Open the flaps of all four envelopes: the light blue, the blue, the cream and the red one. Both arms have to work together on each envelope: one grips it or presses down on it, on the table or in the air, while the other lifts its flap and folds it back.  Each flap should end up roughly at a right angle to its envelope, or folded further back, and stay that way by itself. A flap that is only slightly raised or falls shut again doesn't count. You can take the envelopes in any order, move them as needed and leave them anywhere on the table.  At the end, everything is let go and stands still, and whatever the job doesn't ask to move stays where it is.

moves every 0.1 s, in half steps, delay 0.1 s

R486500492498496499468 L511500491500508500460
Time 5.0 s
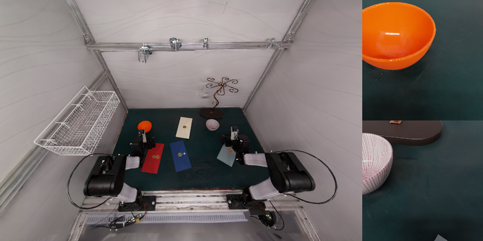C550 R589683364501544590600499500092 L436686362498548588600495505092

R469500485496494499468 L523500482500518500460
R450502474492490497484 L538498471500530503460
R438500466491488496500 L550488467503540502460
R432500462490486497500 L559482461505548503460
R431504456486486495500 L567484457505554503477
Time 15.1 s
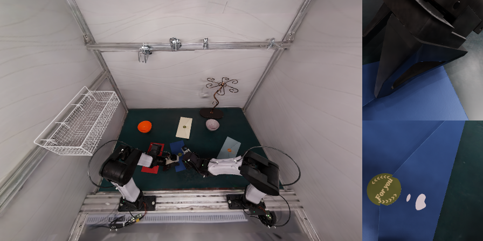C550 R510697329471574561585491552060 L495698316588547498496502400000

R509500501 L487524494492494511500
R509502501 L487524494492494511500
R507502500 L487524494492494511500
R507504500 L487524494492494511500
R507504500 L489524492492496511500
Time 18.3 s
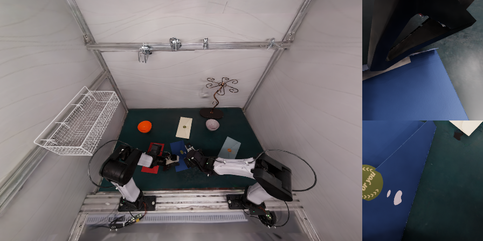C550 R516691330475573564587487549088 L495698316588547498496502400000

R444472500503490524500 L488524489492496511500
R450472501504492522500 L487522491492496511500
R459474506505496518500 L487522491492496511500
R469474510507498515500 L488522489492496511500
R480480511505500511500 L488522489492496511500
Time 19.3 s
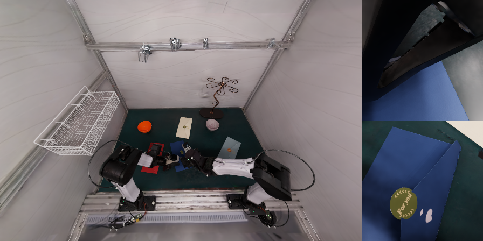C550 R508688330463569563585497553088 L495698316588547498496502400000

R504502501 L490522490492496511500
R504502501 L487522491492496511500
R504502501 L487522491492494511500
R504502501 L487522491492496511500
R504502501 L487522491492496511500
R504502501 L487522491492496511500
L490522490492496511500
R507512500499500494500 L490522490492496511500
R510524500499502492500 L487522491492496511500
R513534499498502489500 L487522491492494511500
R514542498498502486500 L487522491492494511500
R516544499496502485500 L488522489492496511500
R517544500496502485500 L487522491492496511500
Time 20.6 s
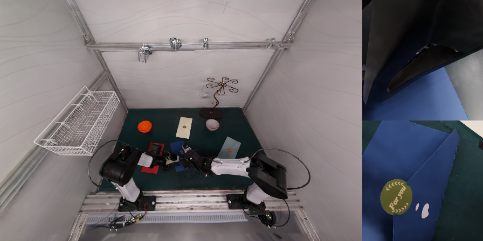C550 R510692330467571562585494552088 L495698316588547498496502400000

R516536499498502486500 L487522491492496511500
R513526499498502489500 L487522491492496511500
R512514501501502491500 L490522490492496511500
R512508504503504492500 L490522490492496511500
R517502507506504492500 L487522491492496511500
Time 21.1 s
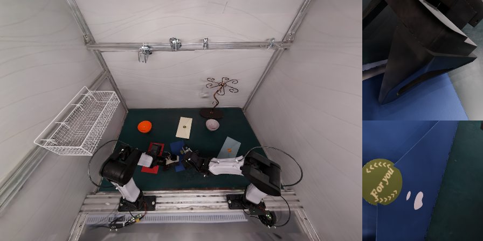C550 R512697330473574562586489550088 L495698316588547498496502400000

R520502509507506490500 L487522491492494511500
R524500512508508489500 L487522491492496511500
R526498511509508487500 L488522489492496511500
R522478513512508494500 L487522491492496511500
R517460514514508498500 L488522489492496511500
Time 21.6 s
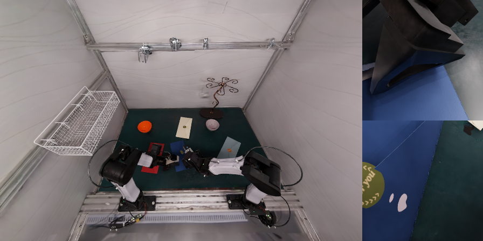C550 R514696331478572566587484547088 L495698316588547498496502400000

R518454515516510499500 L489522492492496511500
R521452515516510499500 L490522490492496511500
R532462520513508499500 L487522491492496511500
R544474521508506499500 L487522491492496511500
R546482515507502497486 L487522491492496511500
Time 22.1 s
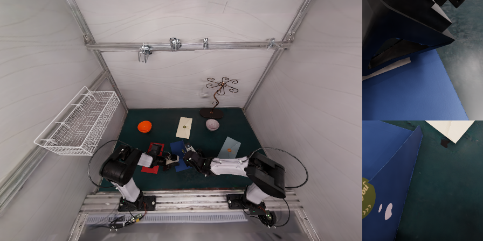C550 R517691334482568571589481541088 L495698316588547498496502400000

R546490511504500498486 L490522490492496511500
R530496502504498498478 L490522490492496511500
R520496499503496500485 L489522492492496511500
R506466495502496501492 L487522491492494511500
R499434494 L487522491492494511500
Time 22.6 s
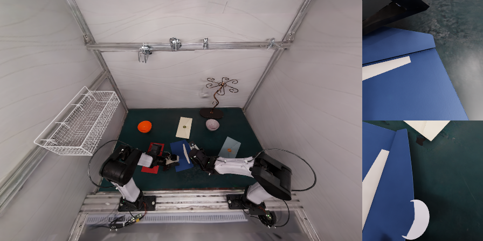C550 R523690336485567572589478539060 L495698316588547498496502400000

R496436495 L487522491492496511500
R494454498 L487522491492496511500
R503486495 L487522491492496511500
R509502491 L490522490492496511500
R505498493 L490522490492496511500
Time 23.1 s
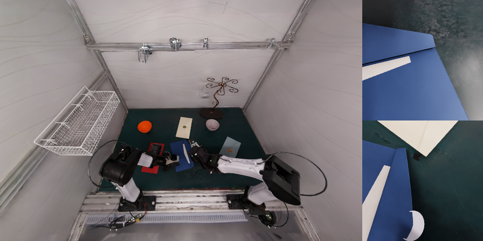C550 R523683336484566573590479539060 L495698316588547498496502400000

R503496495 L487522491492496511500
R502496497 L487522491492494511500
R500494497 L487522491492496511500
R500496497 L488522489492496511500
L487522491492496511500
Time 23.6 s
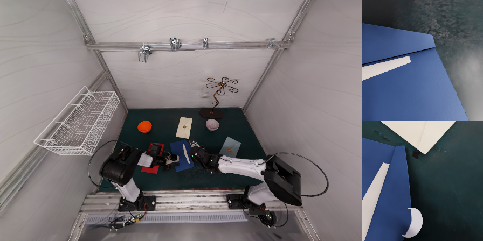C550 R523682336484566573590479539060 L495698316588547498496502400000

L489522492492496511500
R501504498 L489522492492496511500
R501504498 L490522490492496511500
L489522492492496511500
R501504498 L487522491492496511500
L487522491492494511500
L489522492492496511500
L489522492492496511500
L487522491492496511500
R488502486498504503500 L487504491492496511500
R477502474497506505500 L488486489492496511500
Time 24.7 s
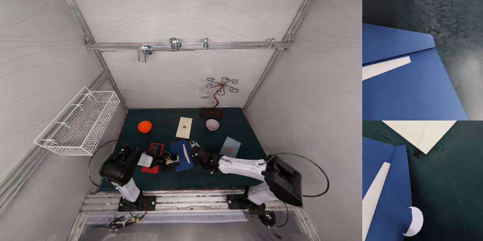C550 R523682335483567573589479540060 L495698316588547498496502400000

R458502458491512509500 L488458489492496511500
R446500455489520512500 L494430491493498507500
R432498464489524512500 L483408496497492498500
R431504473489524509500 L477390505503488490500
R452508485492522504500 L481400509506490485500
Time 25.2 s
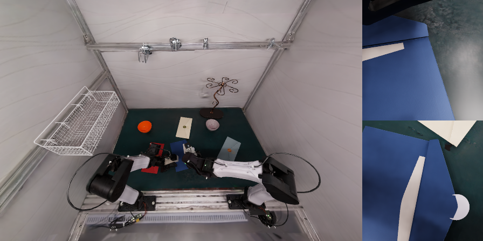C550 R512682326481570569591487539060 L490694313581558500503496400000

R453508491493520503500 L465424507506482485500
R444508492494520501500 L451444504506474485500
R447506495497516500500 L455450505507476483500
R443506494497514500500 L450454501510476483500
R443508494498514499500 L445456505513474482500
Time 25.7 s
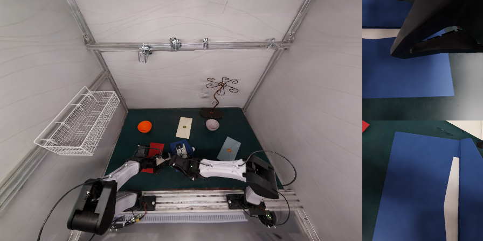C550 R499682323483573567594493533060 L478688313579560515522495403000

R448506497498512499500 L455458505514478483500
R443508494498512499500 L454456502517480483500
R441510493498512496500 L451454504519480484500
R448508497500512497500 L458456504519482484500
R445512495501510496500 L457454502522484483500
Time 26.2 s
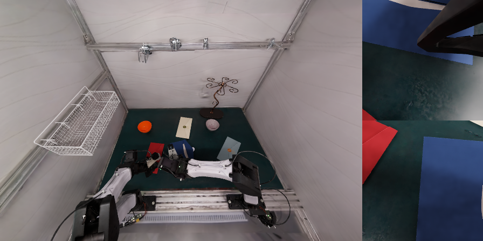C550 R485682322483574565596496529060 L463688313572562533546493412000

R446514494499510494500 L453454501523482485500
R451512497501510496500 L459454506524484483500
R446514494501510496500 L458452507526484484500
R450516491500510493500 L457450509529484486500
R452514495500508493500 L456450513528482488500
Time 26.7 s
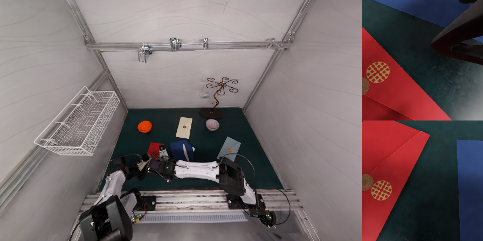C550 R472682320483574565596499527060 L450689311564562546563492423000

R462518495501508491500 L460448518531486490500
R473518496500508490500 L463446525532488493500
R475518497501508491500 L462444529533488494500
R482520497501506491500 L467444533534490497500
R494522498503506490500 L477444533534496497500
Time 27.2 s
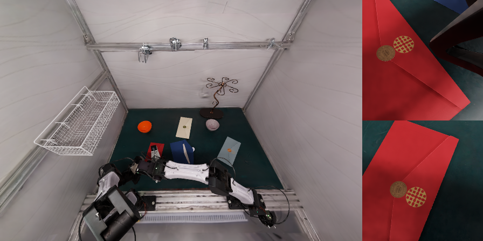C550 R460682319483575564597501525060 L441689308557561554574490434000

R496522499503506490500 L479446534534496497500
R494520501504506491500 L477448535534494497500
R492520501503506492500 L475448536533492499500
R493520500503506492500 L473448535533492499500
R493520500503504492500 L473448535533492499500
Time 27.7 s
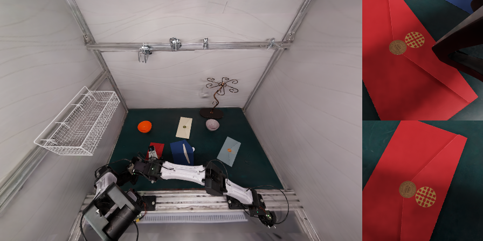C550 R458682318484576563597500524060 L439689308555561557577490436000

R496520499503504492500 L475448536533494499500
R500520500504504491500 L480448535532496500500
R504520501504504491500 L485448536532498500500
R506522502504504491500 L486448537532498500500
R509522501503504492500 L486448537532498500500
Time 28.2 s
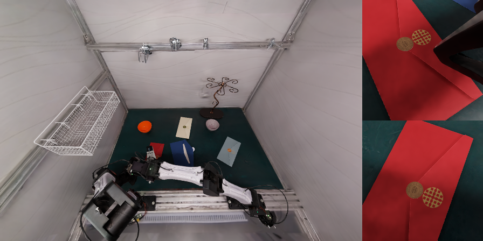C550 R456682318485576563597500524060 L437688308554561559578490438000

R506520502505504493500 L486448537532498500500
R505520503505504493500 L486448537532498500500
R505518503505504493500 L490454532530498499500
R504514501 L495464524525500496500
R503502502 L500474517518500495500
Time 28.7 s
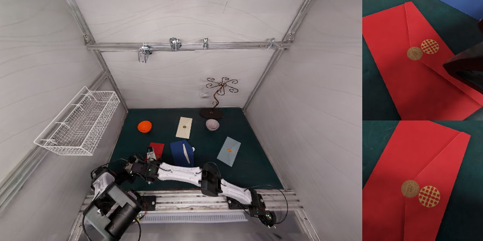C550 R457685318488576565597496522060 L435684311552557564579497438000

R502494501 L501482513512500496500
R499492502 L501488508508500496500
R497494500 L501494506
R497494500
R497494500
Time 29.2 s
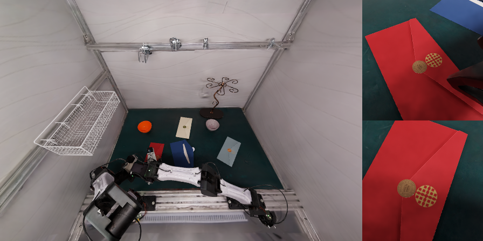C550 R457685318489575565598496521060 L435682312553552567579499438000

hold
hold
hold
hold
hold
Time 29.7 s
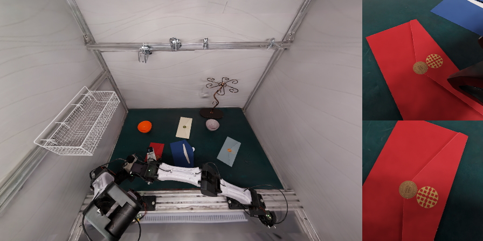C550 R457684318489575565598496521060 L435682312553551567579499438000

R501518498499500502500 L502526497
R501536498499500504500 L506550495
R502552497501500506500 L510570493497498500500
R498540496502502511500 L514576490
R487502498503502517500 L505556496
R478486499502500518500 L498548499501498506500
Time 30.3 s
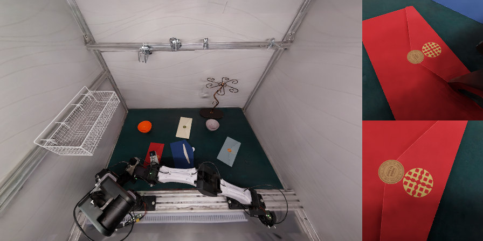C550 R460697318492576565597492521060 L436691311554551567579497439000

R481488499501500516500 L497542500
R491492499500500510500 L502536497
R495498497498500506500 L503534495
R497498498 L503530495
R498502496 L507530493
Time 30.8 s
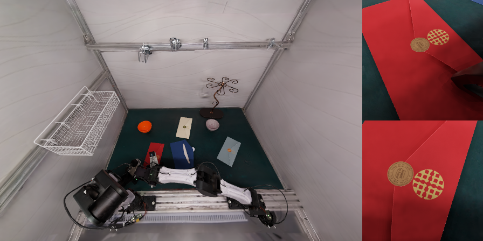C550 R457698318489575565598496521060 L435697312552551568579500439000

R498504496 L509526491
R499512494496498502500 L507524493
R501516496 L509526491
R502520494496498499500 L508532489494500501500
R502520494 L506532487490500503500
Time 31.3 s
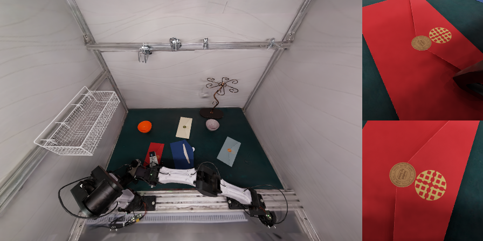C550 R457698318488574566598497521060 L436698313553548570579500439000

R502520494 L506532485488500506500
R502520494 L505532482487500508500
R502520494 L505532482485500507500
R502520494 L507532480485500507500
R502518494 L507532480484500508500
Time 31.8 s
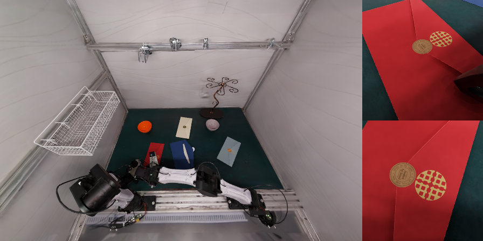C550 R457698318488574566598497521060 L436698314554546571580500439000

R502518494 L507532480484500508500
R502518494494498498500 L507532480483500507500
R502518494494498498500 L505532479483500507500
R502518494494498498500 L505532479483500507500
R502518494494498498500 L505532479484500508500
R502518494494498498500 L504532481484500508500
R501518496 L504532481484500508500
R503518495 L504532481484500508500
R503518495 L504532481484500508500
R510514497496500495500 L501530481483500507500
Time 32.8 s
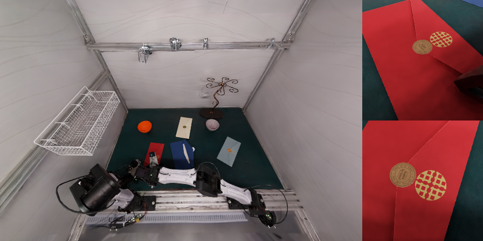C550 R457698318488574566598498521060 L436698314554546571580500440000

R516510499499500492500 L497530480483500507500
R520508499500500490500 L494530481484500508500
R525504503502502487500 L491528481484502508500
R525504503502502487500 L494528481484502508500
R529502504503502485500 L493528483484502508500
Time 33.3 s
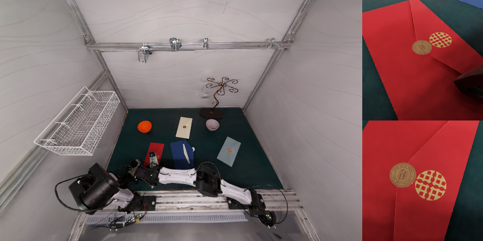C550 R457698318488574567598498520060 L436698314555545571579499439000

R534498504503502482500 L494528481485500511500
R537496507504502481500 L495528482485500511500
R535496505504502481500 L495528482485500511500
R535498505504502481500 L495528482485500511500
R535498503504502481500 L495528482485500511500
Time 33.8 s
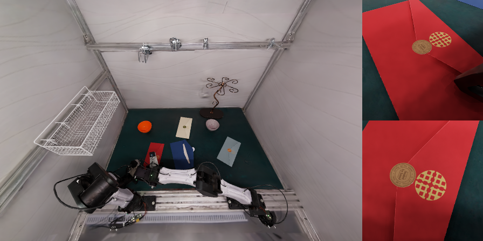C550 R457698318488574567598498520060 L435698314555545570579499439000

R534498504504502481500 L495528482484500508500
R535498505504502481500 L496526485484500508500
R535498505504502481500 L496526485484500508500
R532498503503502482500 L498526486484500508500
R527498500500500486500 L498526486484500508500
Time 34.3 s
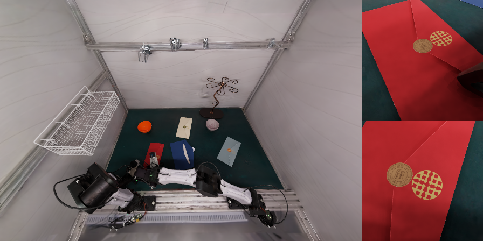C550 R458698318490573568598495520060 L435698313555545571579500439000

R522500501501500488500 L498526486484500508500
R516500502499500492500 L498526486484500508500
R514500500500500493500 L498526486484500508500
R510502500 L498526486484500508500
R510502500 L498526486484500508500
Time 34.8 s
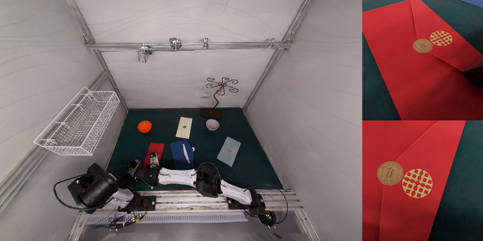C550 R460697318492572569598492520060 L435698313555545571579500439000

R510502500 L498526486484500508500
R510502500 L498526486484500508500
R507502500 L498526486484500508500
R507502500 L498526486484500508500
R507502500 L498526486484500508500
R507502500 L498526486484500508500
R507502500 L498526486484502508500
R507502500 L498526486485502507500
R507502500 L498526486485502507500
R509486501 L498526486485502507500
R508470503500500500500 L498526486485502507500
R509454504503500502500 L498526486485502507500
R513436506506502502500 L498526486485500507500
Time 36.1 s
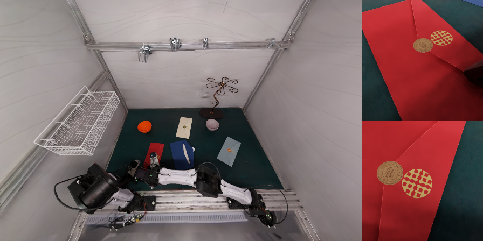C550 R460697317492573568598492520060 L435698313554545571579500439000

R513424509508502503500 L498526486484500508500
R514424512510504503500 L498526486484500508500
R507432515513504506500 L498526486484502508500
R492438519512504514500 L498526486484502508500
R467450516509504526528 L498526486485502507500
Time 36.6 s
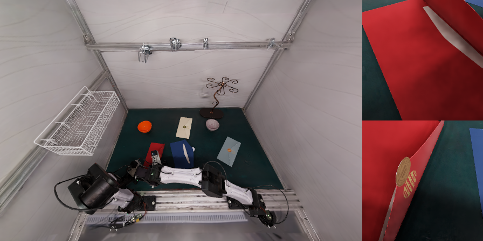C550 R467689317499573568596483520060 L435698313554545571579500439000

R444456514506502536528 L498526486485500507500
R431466510504502542515 L498526486485500507500
R428474505503500541500 L498526486485502507500
R425478506502500543500 L498526486485502507500
R422484503502500543500 L498526486485502507500
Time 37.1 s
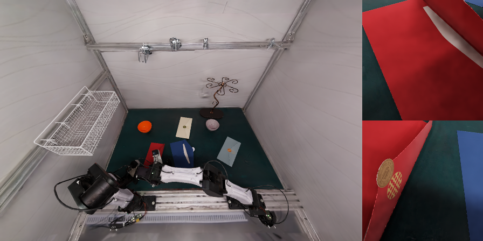C550 R469688318502572569596479520087 L435698313554545571579500439000

R420488502502500543500 L498526486485500507500
R420492502500500542500 L498526486485500507500
R420494502500500542500 L498526486485502507500
R422494503500500542500 L498526486485502507500
R422492503503500541500 L498526486485502507500
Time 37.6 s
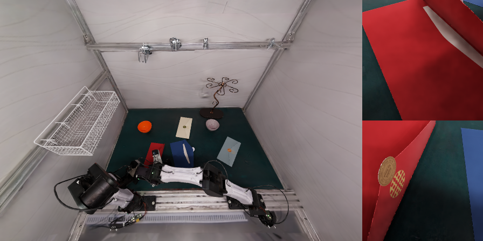C550 R468689317500574568596481520087 L435698313554545571579500439000

R423492505504500540500 L498526486485502507500
R426492504502500538500 L498526486485500507500
R428492505503500537500 L498526486485500507500
R429492504503500537500 L498526486485502507500
R431490505503500537500 L498526486485502507500
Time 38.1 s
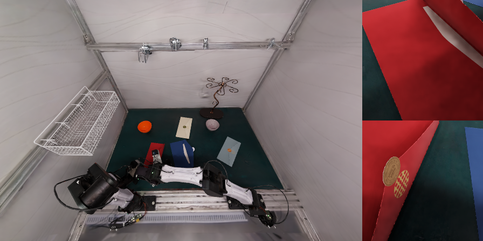C550 R467689317499574567596483520087 L435698313554545571579501439000

R436486504503500534500 L498526486485500507500
R445480505505500531500 L498526486484500508500
R455480508504502525500 L498526486484502508500
R468484507503502520500 L498526486484502508500
R478488507502502514500 L498526486485502507500
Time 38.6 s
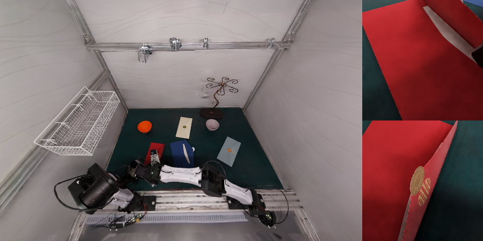C550 R461689318491573568598493520087 L435698313554545571579501439000

R487496501501500508500 L498526486484500506500
R494498501 L496526488484500506500
L498526486484500506500
R504502501 L498526486485502507500
R506502499 L496526488485502507500
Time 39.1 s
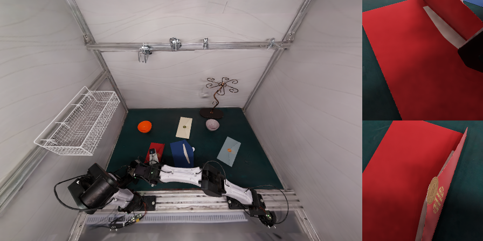C550 R458688319487572568598499520087 L435698313554545571579501439000

R507504497 L496526488484500506500
R507504497 L496526488484502506500
R504500498 L498526486484502508500
R502494501 L498526486484502508500
R500494500 L498526486485502507500
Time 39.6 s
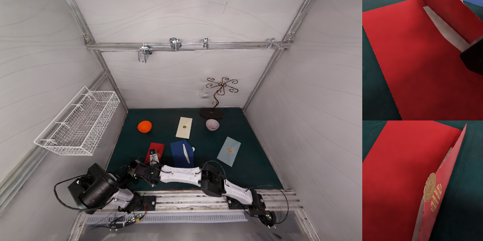C550 R459689318488572568598497520087 L435698313554545571579500439000

R500494500 L498526486485502507500
R509508501502502494500 L498526486485502507500
R518524503503502485500 L498526486485502507500
R528534505505504479500 L498526486484502508500
R534540507507504476500 L498526486484502508500
R530538509508504479500 L498526486483502507500
R523530509507504483500 L498526486484502506500
R520522509508504486500 L496526488485502507500
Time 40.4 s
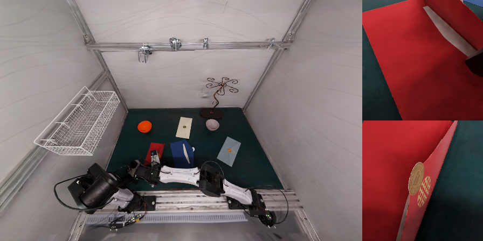C550 R462692318494573568598490519087 L435698313554545571579501439000

R519518508508502486500 L496526488485502507500
R522512511508504486500 L496526488484502508500
R525508510510504485500 L496526488484502508500
R528504512513504482500 L496526488484502508500
R531502512513504482500 L498526486484502508500
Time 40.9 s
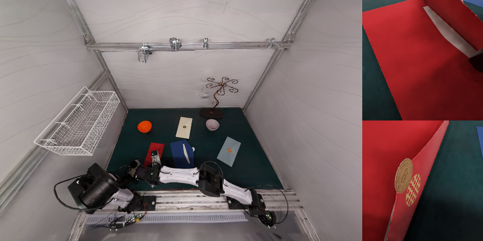C550 R465693319499571570597484518087 L435698313554545571579500439000

R538488527512504484500 L498526486484502508500
R546474540509502487500 L496526488484502508500
R547476531507502490486 L498526486485502507500
R544466521506500495486 L496526488485502507500
R525458513508500503478 L496526488484502508500
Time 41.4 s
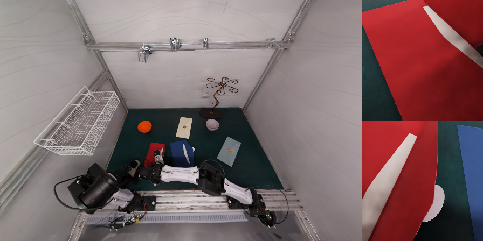C550 R471695321505570571596476517078 L435698313554545571579500439000

R518466503509500501486 L498526486484502508500
R501440506508500503493 L496526488484502508500
R495412507508500503500 L496526488485502507500
R496414509508500503500 L498526486485502507500
R497428508508500503500 L496526488484502508500
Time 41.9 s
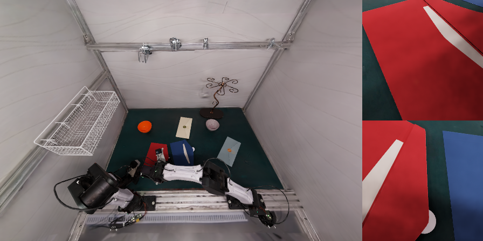C550 R473690322505570571596476517060 L435698313554545571579500439000

R507454507506500499500 L498526486484502508500
R505466506506500499500 L496526488484502508500
R503466507507500500500 L496526488484502508500
R501464506506500502500 L496526488484502508500
R500466507506500502500 L496526488484502508500
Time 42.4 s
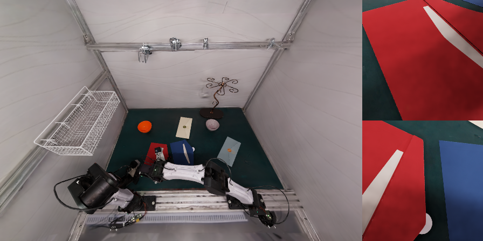C550 R474686322505570572595475517060 L435699313554545571579500439000

R498470506 L496526488484502508500
R498480503 L498526486484502508500
R500492500 L496526488484502508500
L496526488485502507500
R501506498 L496526488485502507500
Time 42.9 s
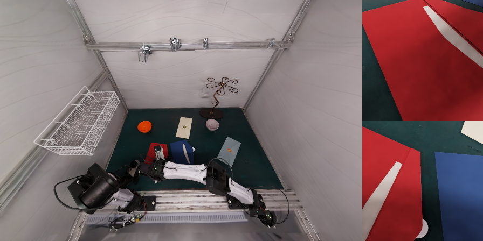C550 R473682323504568574596476516060 L435699313554545571579500439000

R500506500 L496526488484502508500
R500506500 L496526488484502508500
R500506500 L496526488484502508500
R501506498 L496526488484502508500
R500506500 L496526488484502508500
R500506500 L496526488484502508500
R500506500 L496526488484502508500
R509506511497500500500 L496506488484502508500
R517506524 L498486489484502508500
R528506540493500503500 L498458489485502507500
R532500555491502509500 L503430492488500499500
R530494558491500513500 L534416507495504487500
